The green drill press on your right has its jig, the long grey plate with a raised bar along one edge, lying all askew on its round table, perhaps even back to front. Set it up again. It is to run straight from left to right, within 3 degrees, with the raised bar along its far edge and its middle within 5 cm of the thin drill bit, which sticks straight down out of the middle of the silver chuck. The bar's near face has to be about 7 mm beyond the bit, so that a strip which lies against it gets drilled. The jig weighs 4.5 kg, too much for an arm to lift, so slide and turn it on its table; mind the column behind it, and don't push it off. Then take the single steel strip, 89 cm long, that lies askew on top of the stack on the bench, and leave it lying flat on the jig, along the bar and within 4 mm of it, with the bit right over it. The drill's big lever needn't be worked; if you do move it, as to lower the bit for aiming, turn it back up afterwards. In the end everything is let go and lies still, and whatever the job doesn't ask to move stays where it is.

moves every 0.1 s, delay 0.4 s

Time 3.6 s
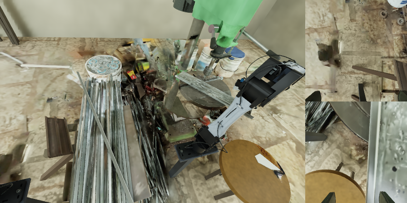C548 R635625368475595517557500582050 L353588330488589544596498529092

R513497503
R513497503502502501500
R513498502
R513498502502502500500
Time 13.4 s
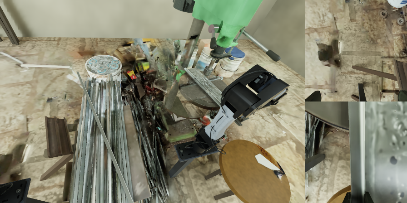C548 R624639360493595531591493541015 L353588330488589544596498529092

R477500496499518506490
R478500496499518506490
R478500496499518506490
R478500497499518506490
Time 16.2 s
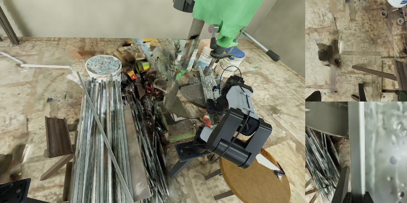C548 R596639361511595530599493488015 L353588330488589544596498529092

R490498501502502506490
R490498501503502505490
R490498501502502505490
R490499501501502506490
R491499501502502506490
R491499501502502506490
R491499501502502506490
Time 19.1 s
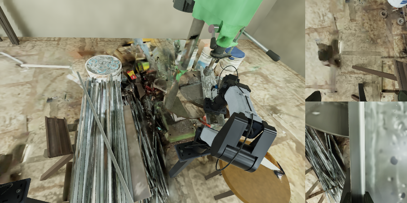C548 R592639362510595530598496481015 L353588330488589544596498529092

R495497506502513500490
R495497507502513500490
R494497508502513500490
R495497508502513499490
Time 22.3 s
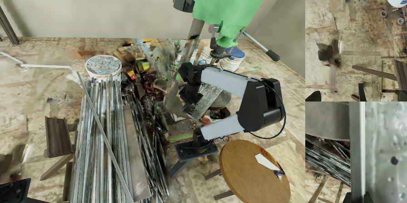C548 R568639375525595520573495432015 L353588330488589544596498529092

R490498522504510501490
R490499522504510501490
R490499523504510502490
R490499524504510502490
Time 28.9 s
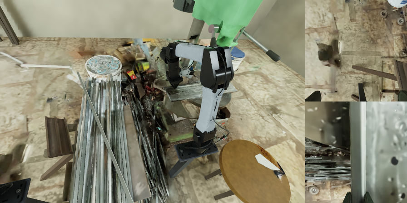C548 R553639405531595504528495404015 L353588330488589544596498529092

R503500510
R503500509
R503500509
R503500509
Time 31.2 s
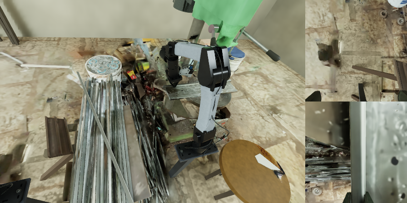C548 R552639407531595503526495404015 L353588330488589544596498529092

R502500509502498498490
R502500509502497498490
R502500509502497498490
R502500509502498498490
R502500509502498498490
R502500509502497498490
R502500509502497498490
R502500509502498498490
R502500509502498498490
R501500505501499499490
R500499500500500500490
R500499501500500500526
R500499501500500500526
R501499500499499500519
R505500497498496497500
R506500497497495496500
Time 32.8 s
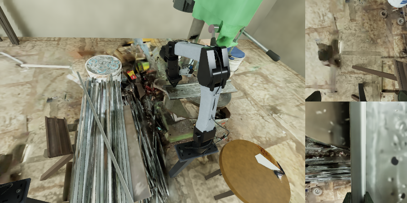C548 R552639407531595504525496403018 L353588330488589544596498529092

R506500497497495496500
R504498498498496497510
R504496498498496497510
R504490498499497498505
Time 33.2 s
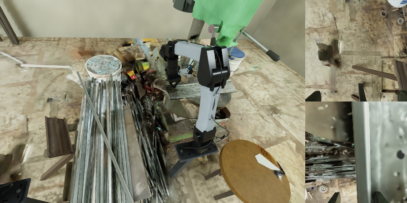C548 R551639408528596505521499402040 L353588330488589544596498529092

R503484500500498498500
R502474502501496498500
R501467503503495497500
R500462500502488494500
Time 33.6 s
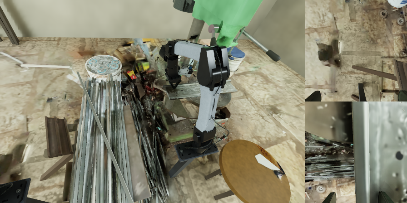C548 R551639407529596502524495403049 L353588330488589544596498529092

R500458497501483491500
R498459497502477489500
R498463498503475487500
R502471500495459488500
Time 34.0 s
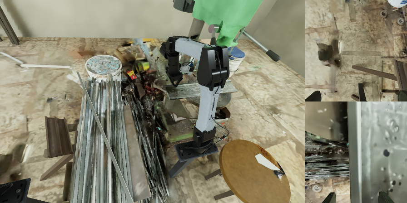C548 R552633406530595499526491404049 L353588330488589544596498529092

R504476503487444490500
R506480505481432491500
R505481504477426491500
R504482503475423491500
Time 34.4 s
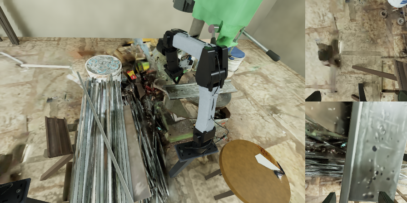C548 R549626403538593502547483413049 L353588330488589544596498529092

R504482503474422491500
R503482503474421492500
R503483503474421492500
R503483503473421492500
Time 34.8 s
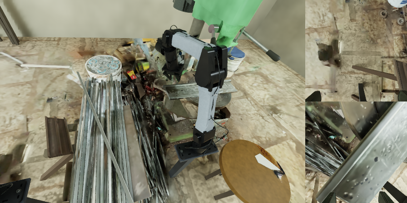C548 R549625404539592505587465467049 L353588330488589544596498529092

R503483503473420492500
R503483503473420492500
R503483503473420492500
R503483503473421492500
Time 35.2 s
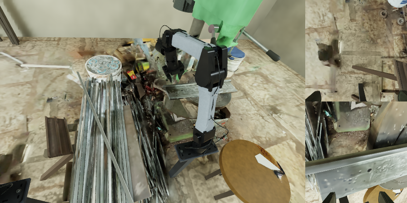C548 R549625404538592506581463545049 L353588330488589544596498529092

R502484503473421492500
R502484503482442494500
R502484502491463496500
R502484502498480497500
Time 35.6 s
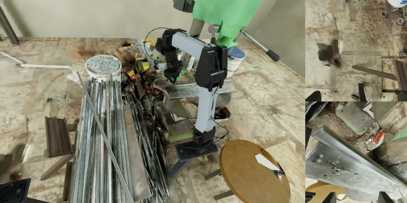C548 R549625404537593506524484596049 L353588330488589544596498529092

R502484502502489498500
R502484502504493499500
R502484502504495499500
R501485501505497499500
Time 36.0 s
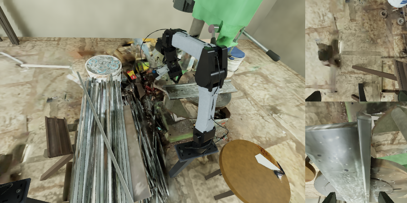C548 R549625404537593506479502598049 L353588330488589544596498529092

R500487501504498500500
R500491500503500500500
R500496500
hold
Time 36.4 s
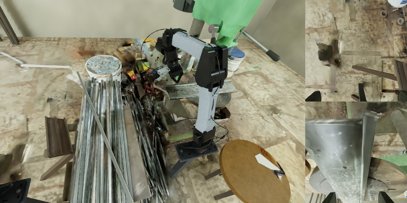C548 R550623404538592508474502597049 L353588330488589544596498529092

hold
hold
R504507503500501501495
R508512505500501502495
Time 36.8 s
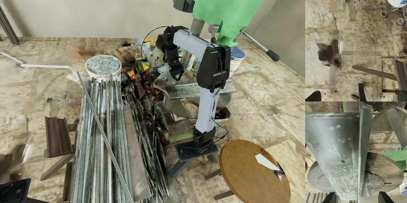C548 R550621404538592511473499596049 L353588330488589544596498529092

R515522507499501502493
R522531506496500501495
R520526502495500500500
R517525499494500501500
R513525500495500501500
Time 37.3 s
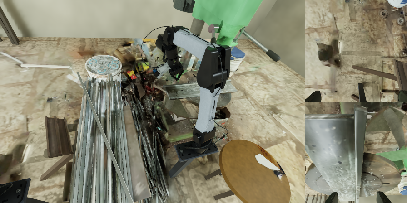C548 R550622406536592514473496596044 L353588330488589544596498529092

R514526500495500502500
R512526498495500501500
R509525495495500501500
R507523494495500501500
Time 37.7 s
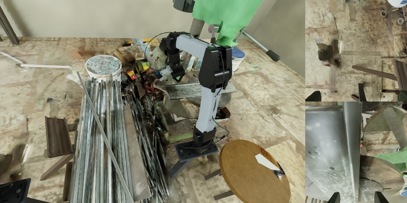C548 R554628409536592514473496596040 L353588330488589544596498529092

R507520494495501501500
R507519494495501501500
R506520495495501501500
R506520494495501501500
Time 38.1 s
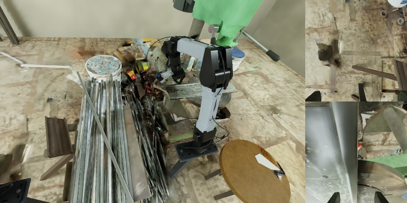C548 R556633410535592514472496596040 L353588330488589544596498529092

R506519494495501501500
R506519493495501501500
R506517494495501501484
R506516494495501501484
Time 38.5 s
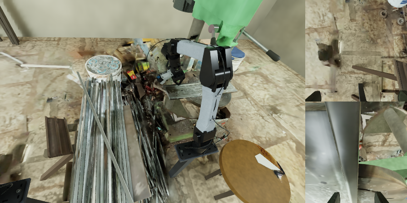C548 R556635410535593514472496596040 L353588330488589544596498529092

R506515494495501501493
R506515494495501501500
R506515494495502501500
R506515494495502501500
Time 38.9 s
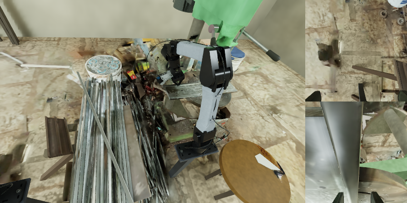C548 R556636410535593514472496596025 L353588330488589544596498529092

R505514494496501500475
R505513495496501500475
R503514500497501500492
R504513496495501499500
R504513496495501499500
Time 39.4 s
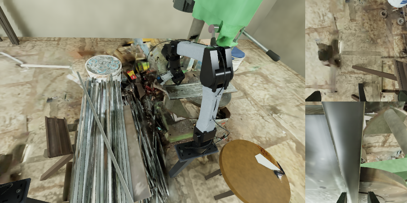C548 R557636408535593513472498596008 L353588330488589544596498529092

R504513496495501499500
R504513496495501499500
R503513496495501499500
R504513496495501499500
R504513496495501499500
R503513496495501499500
R503513496495501499500
R503513496495501499500
R503513496495501499500
R503513496495501499500
R503513496495501499500
R503513496495501499500
R503513496495501499500
R503513496495501499500
R502505496495501499514
R502497496495501499512
R501497498496501499534
R498498500498500500526
R496495503500500501512
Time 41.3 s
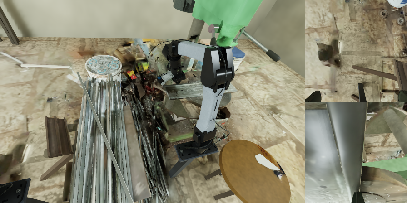C548 R557636410534593514472495596002 L353588330488589544596498529092

R497493504
R497493504
R497492505
R497496503
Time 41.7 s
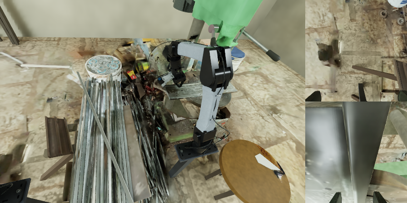C548 R558637408535593509473501596037 L353588330488589544596498529092

R498501502
R499506500
R499509499
R500509498
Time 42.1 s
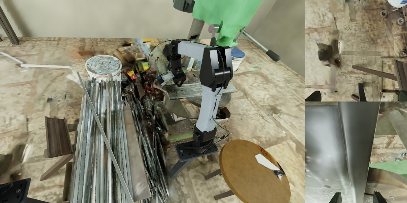C548 R558636409534593510474500596037 L353588330488589544596498529092

R501510496
R501512495
R501512494
R501511494
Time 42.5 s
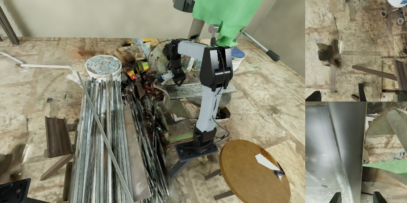C548 R557636410534593511474498596037 L353588330488589544596498529092

R501509494
R501508495
R501508495
R501508495
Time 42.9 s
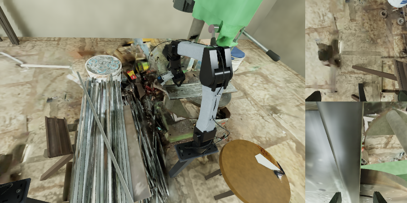C548 R558638410534593511474498596037 L353588330488589544596498529092

R501506496
R500503497
R500502498
R500502498
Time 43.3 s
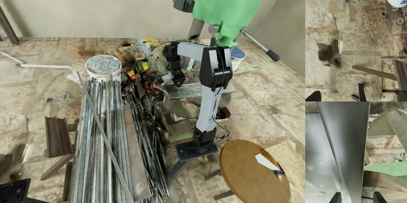C548 R558639409534593510474499596037 L353588330488589544596498529092

R500502498
R500502498
R500502498
R500502498
R500502498
R500502498
R500502498
R500502498
R500501498500500500462
R500501498500500500462
R499498499500500500487
R499497499500500500486
